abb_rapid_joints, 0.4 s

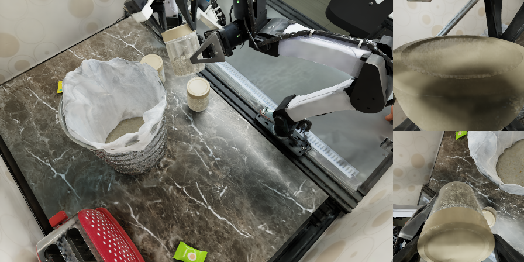R joints 51 100 133 -88 -15 36, 196 14 378, 14 60 -79, 38 -77 -52, 84. L joints -81 61 46 2 -70 29, 201 63 323, 98 -17 -9, -19 -73 -65, 78. Camera 479 406 792, -30 -34 -89, -75 66 0
T_ROB_R: MoveAbsJ [51.5,99.6,132.9,-88.0,-15.4,36.4], vmax, fine, tool0;
T_ROB_R: g_MoveTo 84.0;
T_ROB_L: MoveAbsJ [-80.5,60.7,45.9,1.8,-70.2,28.8], vmax, fine, tool0;
T_ROB_L: g_MoveTo 78.0;

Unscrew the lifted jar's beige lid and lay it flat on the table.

T_ROB_R: MoveAbsJ [51.7,98.9,132.3,-87.1,-14.7,36.7], vmax, fine, tool0;
T_ROB_R: g_MoveTo 70.4;
T_ROB_L: MoveAbsJ [-80.5,60.7,45.9,1.4,-70.4,28.8], vmax, fine, tool0;
T_ROB_L: g_MoveTo 64.2;
